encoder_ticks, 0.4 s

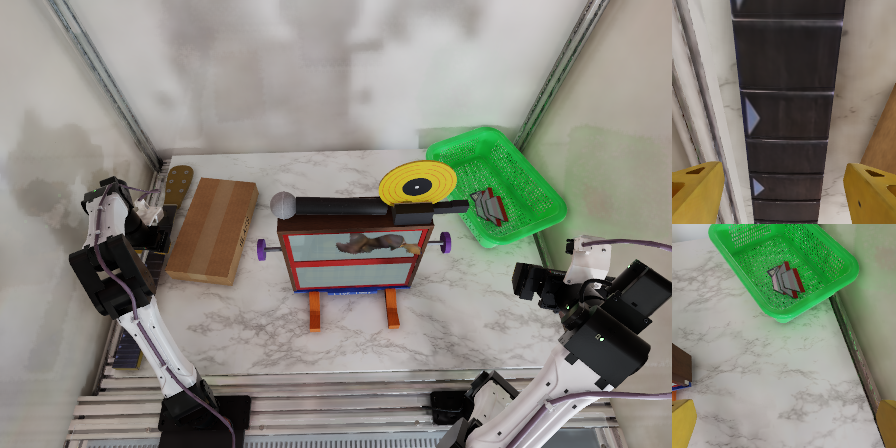R joints -47 49 81 -79 -27 -26, 176 -383 343, 75 -15 -65, -20 -98 -1, 92. L joints 28 131 109 -68 -1 30, 399 507 52, 1 2 -100, -5 -100 -2, 57. Camera -104 1 986, 52 0 -85, -2 -100 -1
1515,2607,2973,1151,1737,1756,92,2362,3533,3294,1275,2036,2386,57

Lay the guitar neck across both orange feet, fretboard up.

1515,2607,2973,1151,1737,1756,93,2364,3549,3263,1308,2039,2383,58
